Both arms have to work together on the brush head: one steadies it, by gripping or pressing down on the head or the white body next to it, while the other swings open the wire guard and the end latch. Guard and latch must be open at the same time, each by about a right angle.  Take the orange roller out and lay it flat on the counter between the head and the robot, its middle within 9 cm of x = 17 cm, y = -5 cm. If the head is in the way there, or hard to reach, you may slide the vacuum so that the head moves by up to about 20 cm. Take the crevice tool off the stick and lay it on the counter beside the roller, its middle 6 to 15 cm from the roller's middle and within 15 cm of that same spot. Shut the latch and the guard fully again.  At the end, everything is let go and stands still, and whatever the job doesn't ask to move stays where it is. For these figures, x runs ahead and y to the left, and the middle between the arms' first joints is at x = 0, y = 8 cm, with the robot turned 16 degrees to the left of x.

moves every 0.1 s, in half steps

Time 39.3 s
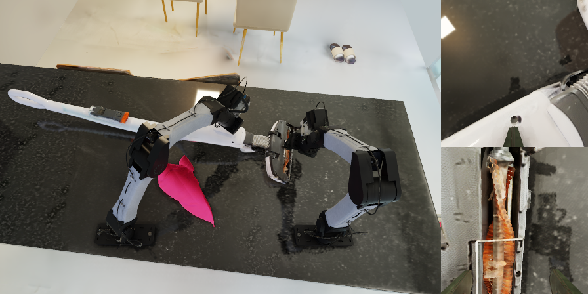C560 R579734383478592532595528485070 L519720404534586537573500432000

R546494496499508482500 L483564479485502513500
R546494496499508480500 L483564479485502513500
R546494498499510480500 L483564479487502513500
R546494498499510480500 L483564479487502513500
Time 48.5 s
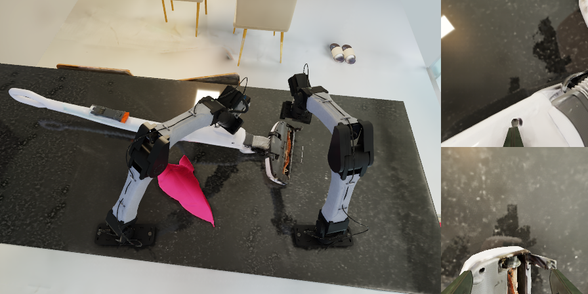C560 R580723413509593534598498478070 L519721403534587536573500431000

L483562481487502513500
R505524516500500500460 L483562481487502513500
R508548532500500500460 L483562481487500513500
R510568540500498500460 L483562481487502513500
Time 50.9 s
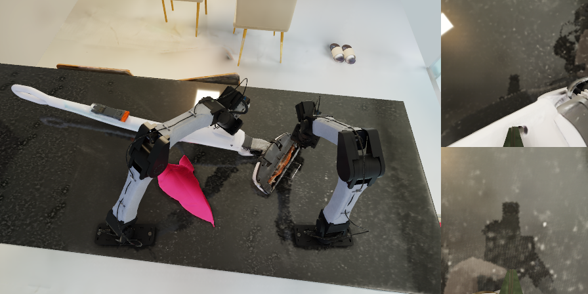C560 R593740395520593530587497451000 L519722403534587535573500431000

R501496472 L487552487488500511500
R501496476 L487552487488500511500
R499496480 L487552487488500511500
R499496480 L487552487490500510500
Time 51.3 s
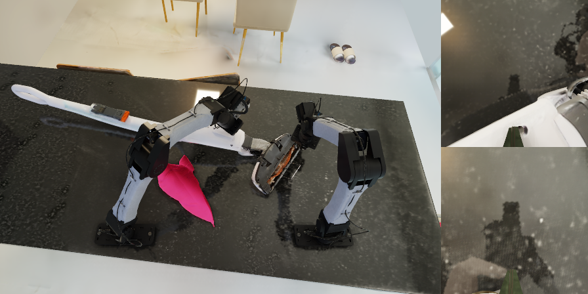C560 R593740394520593529586497449000 L519722403534587535573500431000

R499496482 L487552489490500510500
R499496482 L485554487488500511500
R499496488 L487552487488500511500
R498498494 L487552487488500511500
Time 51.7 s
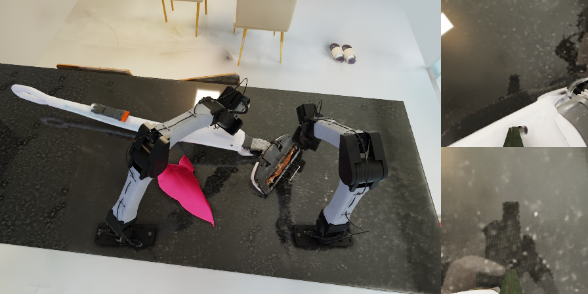C560 R593740392520593529586497449000 L519722403534587535573500431000

R496498498 L487552489490500510500
L487552489490500510500
L487552487488500511500
L487552487488500511500
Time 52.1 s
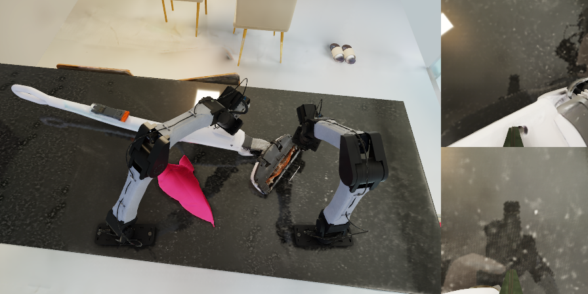C560 R593740392520594529586498449000 L519722403534587535573500431000

L487552487488500511500
L487552489490500510500
R487500515 L487552489490500510500
R473500527 L487552487488500511500
R471498517502504500500 L487552487488500511500
R472502505500508500500 L487552489490500510500
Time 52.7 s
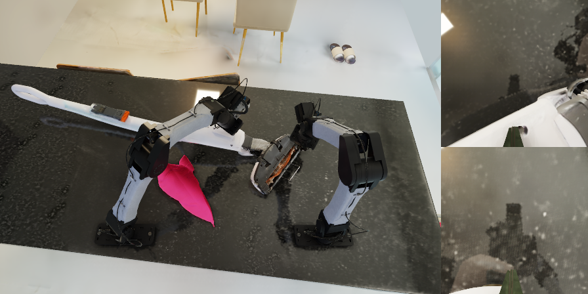C560 R591739393520593531586499448000 L519722403534587535573500431000

R485510485496512498500 L487552489490500510500
R487510475496510500500 L487552487488500511500
R489510471496508500500 L487552487488500511500
R489510471494504500500 L487552487490500510500
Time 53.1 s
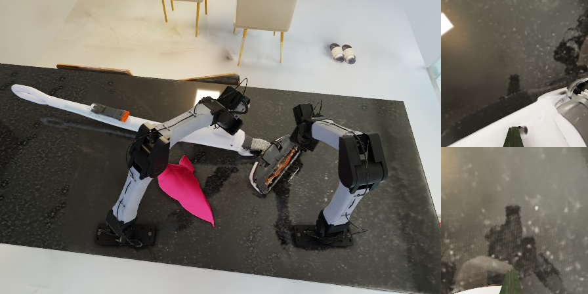C560 R591738392523592531582499443000 L519722403534587535573500431000

R489510475494504500500 L487552489490500510500
R487510475494502500500 L487554487488500511500
R487512471494502500500 L487552487488500511500
R487510471494502500500 L487552487488500511500
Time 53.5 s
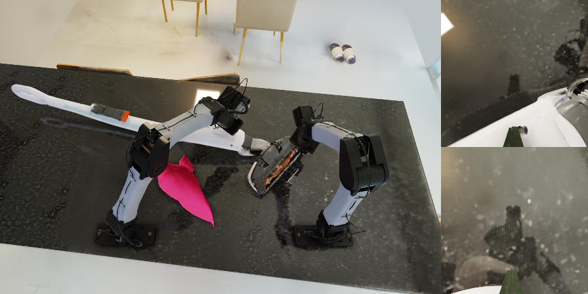C560 R591738389524592530580499440000 L519722403534587535573500431000

R486510469494502502500 L487552489490500510500
R487510475494502502500 L487552489490500510500
R487512481494500500500 L487552487488500511500
R487510487494498500500 L487552487488500511500
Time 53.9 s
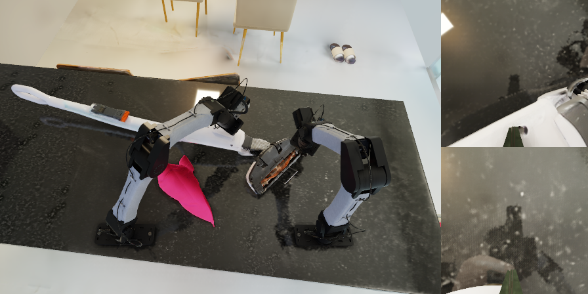C560 R591738387524592530579499438000 L519722403534587535573500431000

R485510489494496500500 L487552487490500510500
R485512489494496500500 L487552489490500510500
R485510489494496500500 L487554487488500511500
R487510489494496502500 L487552487488500511500
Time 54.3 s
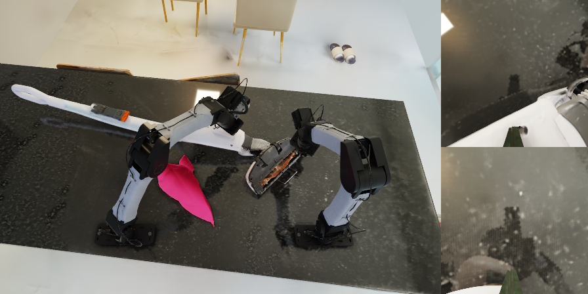C560 R591738387526592530579498438000 L519722403533587535573500431000

R488510491494496502500 L487552487488500511500
R490510494496498504500 L487552489490500510500
R490508496496498504500 L487552489490500510500
R492510494496498504500 L487552489490500510500
R492508496496498504500 L487552487490500510500
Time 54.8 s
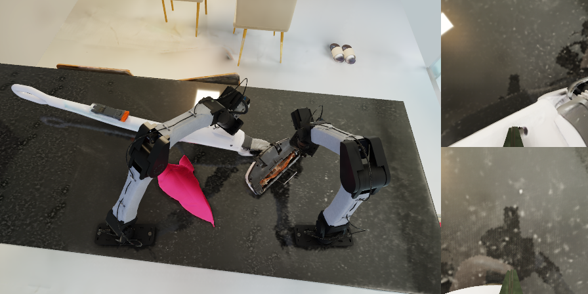C560 R591738386526592529579497439000 L519722403533588535573500431000

R500498504498498502540 L489500477494504506540
R509488514500498502540 L490450466500506500540
R509472520500498502525 L503424430510508500526
R517454525504500500500 L527394401524512495505
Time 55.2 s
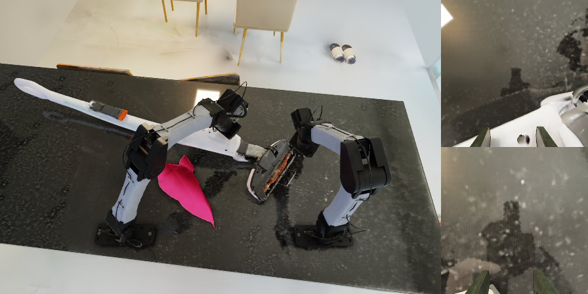C560 R590738384522594525580497440041 L516722395529590532571502430042

R523422531508502496500 L546396372536510496500
R526396535514504493500 L558404365544506494500
R520390531520504501500 L550416373548498494500
R515398521526506509500 L541422384548492494500
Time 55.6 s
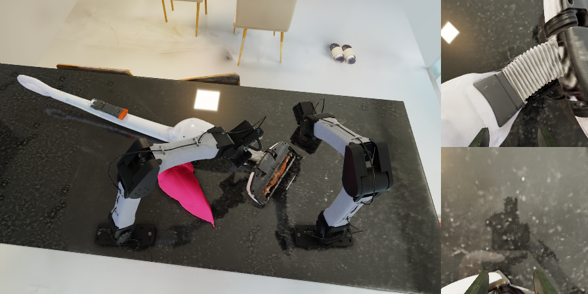C560 R588731384520595523581497441041 L524719371528588539562514423043

R510426508525508521500 L543426392550490492500
R512450495523510529500 L551428397549490488500
R511478481520512535500 L572448414544486492500
R507492474516512539500 L589472430534482496500
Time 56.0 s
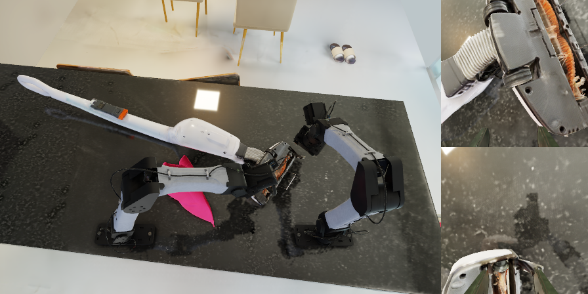C560 R586724381504595531579516441041 L531719347525581553557533424043

R503496472516512541500 L606506459526480501500
R499494474516514543500 L613526475522480501500
R497494474518514545500 L592520508518480493500
R497494474518512545500 L574508533513484485500
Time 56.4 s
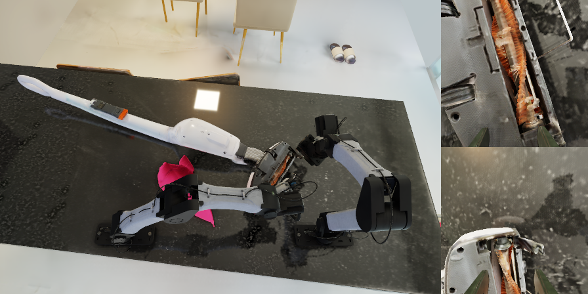C560 R583727373479591537568541439041 L546732339510578561554548431043

R503490486513510529500 L548476536511488481500
R510486502509508514500 L531460531507490482500
R517482517510508502500 L523456527507490482500
R525484519510510498500 L521456525507492482500
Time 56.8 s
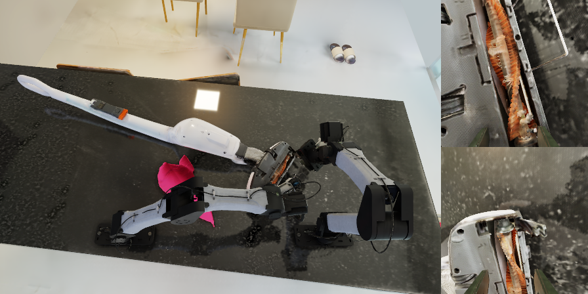C560 R580727369468587537562549439041 L548734340509578562555548432043

R529486519510510494500 L521458525507492484500
R531488519510510494500 L521458525507492484500
R527490515508508492500 L517462521505494486500
R521494511504506494500 L509476514504496490500
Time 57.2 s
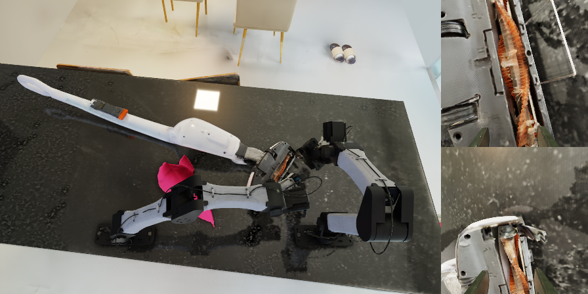C560 R582726371469586541560551438041 L550730343511576564560547435043

R514496507502504494500 L506486504502500494500
R510496506502502494500 L506486500
R506496506 L502488498
R504496506 L502490498
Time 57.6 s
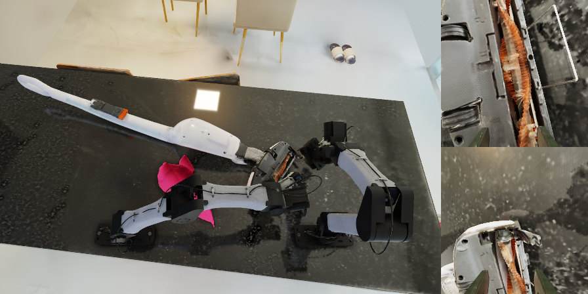C560 R583726371472587541560549437041 L551730343512575565561546435043

R502496504 L502490498
R500494504 L500490498
R498494504 L500490498
R498494504 L500490498
R498494504 L498490498
R498496504 L500492498
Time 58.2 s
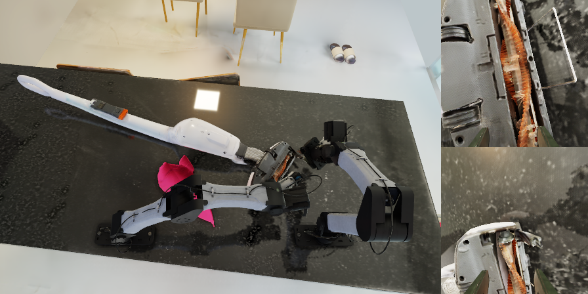C560 R583726372472586542561550438041 L551729343512575565561546435043

L500494498
hold
hold
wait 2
L503508486502490498500
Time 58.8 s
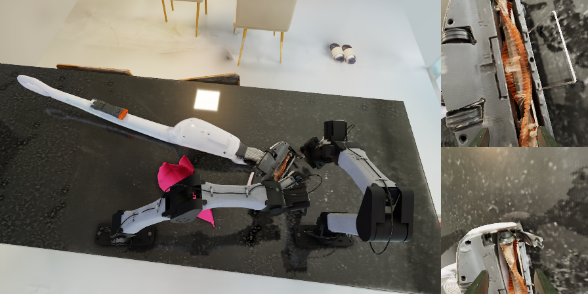C560 R583725372472586542561550438041 L551729343512575565561546435043

L505514476506482494500
L513516477506478490500
L517536471508478490500
L511554475506480496500
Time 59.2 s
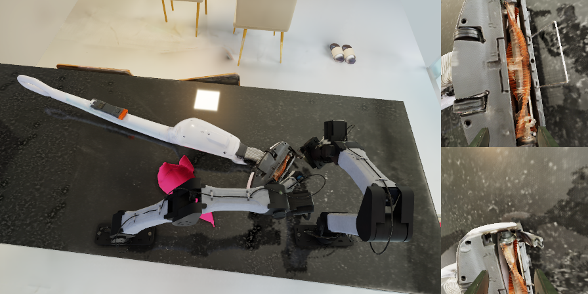C560 R583725372472586542561550438041 L551726340511573567568544442044

L507558480506480498500
L507550484506480496500
L507540488506484496500
L504542490506490498500
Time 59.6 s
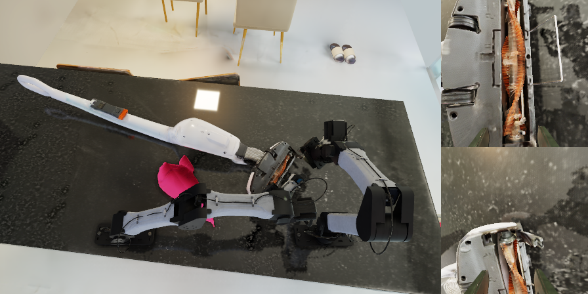C560 R583725372472586542561550438041 L552728338508572569574543448044

L500546492504494500500
L496550492504496504500
L494548492502496506500
L496536492502498506500
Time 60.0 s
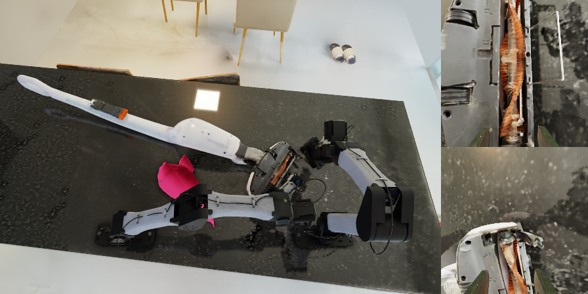C560 R583725372472586542561550438041 L552730338507571570575542449044

L498534492
L498534492
L498534492
L498534494
L498530496
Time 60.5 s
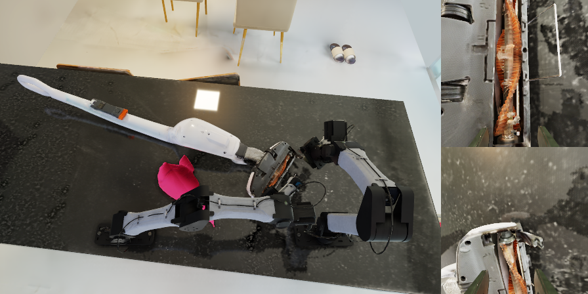C560 R583725372472586542561550438041 L552732337506571570575543449044

L498518500
hold
L502494502
L502494500
L502494500
L504494500
L502494500
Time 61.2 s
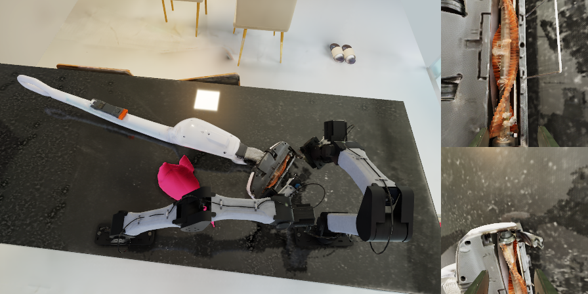C560 R583725372472586542561550438041 L552735337505571571574545450044

L502496500
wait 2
L496506500
L496514498
L490520500
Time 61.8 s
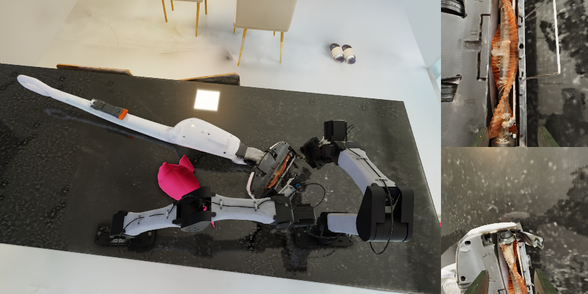C560 R583725372472586542561550438041 L552735337505571571574544450044

L486524503498498504500
L484518505496498506500
L486514507496496504500
L482522509496498504500
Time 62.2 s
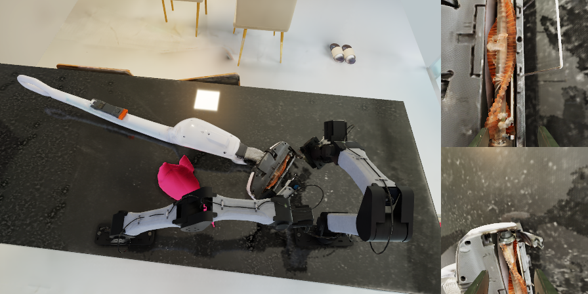C560 R583725372472586542561550438041 L551738337504571571574545450044

L480528507
L474532507496498506500
L468540510492498506500
L464546510490498508500
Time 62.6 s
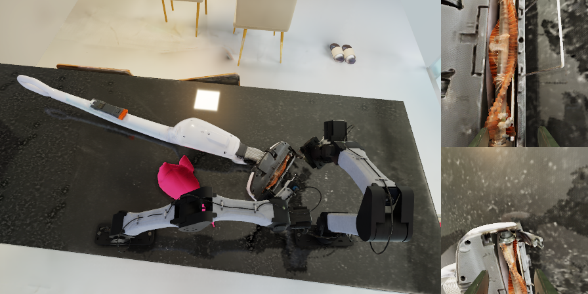C560 R583725372472586542561550438041 L551738337507568573575545451044

L462550510488498511500
L460556510489498513500
L458560510487498515500
L457564512487498515500
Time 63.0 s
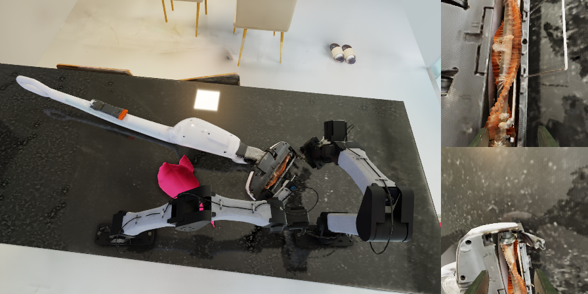C560 R583725372472586542561550438041 L550738338508566574576544452044

L456568510485498517500
L458568510483498517500
L460568508483498517500
L460568508483496517500
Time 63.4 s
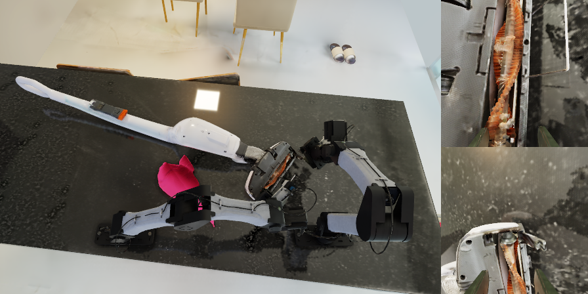C560 R583725372472586542561550438041 L549738338509565575576545453044

L460568508481496517500
L462568508481496517500
L462568508481496517500
L464568508481496515500
L464568508483496515500
L462568508481496515500
L460568508481496517500
L460568508481496517491
L462568508481496517491
L464568506481496515482
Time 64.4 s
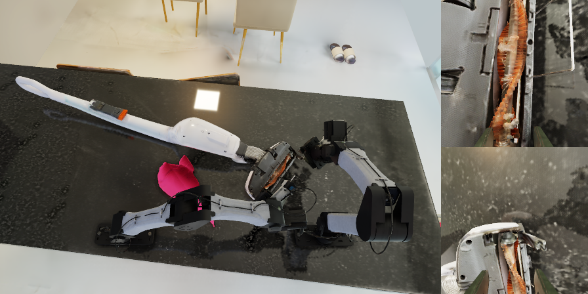C560 R583725372472586542561550438041 L549737339508564576576546454036

L466570504479498515482
L468570504477498513482
L470568503479496513484
L468566504479496513488
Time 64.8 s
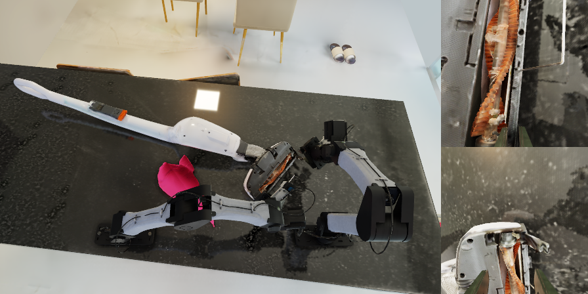C560 R583725372472586542561550438041 L548740338507568573575545451010

L472550509486496511491
L474544507488496509493
L474544507488494507494
L474544507488492507495
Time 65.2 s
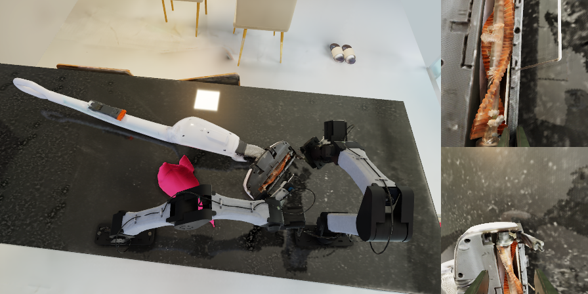C560 R583725372472586542561550438041 L548741338507568573572547450007

L474544507488492505495
L474544507488492505494
L474544507488492505494
L474544507488492505494
L474544507488492505494
L474544507488492505494
L474544507488490505494
L474544507488490505494
L474544507488490505494
L488524505494494502514
L498504502498498500506
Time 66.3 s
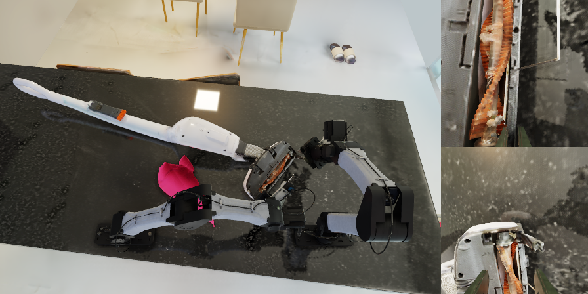C560 R583725372472586542561550438041 L548741338507568573573547449013

L506494498496502498500
L512480497496506498500
L516474491492508498500
L520464489488510499500
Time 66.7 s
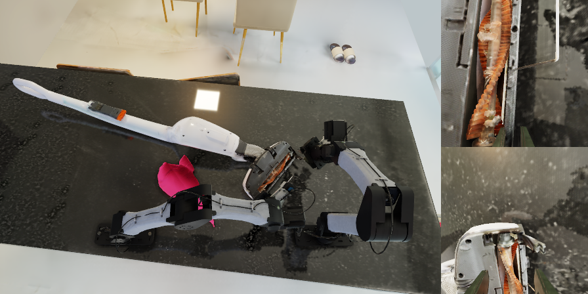C560 R583725372472586542561550438041 L547741338506570572571547448013

L521464489490508494500
L520468493494506494500
L516472495496506494500
L516472495496504494500
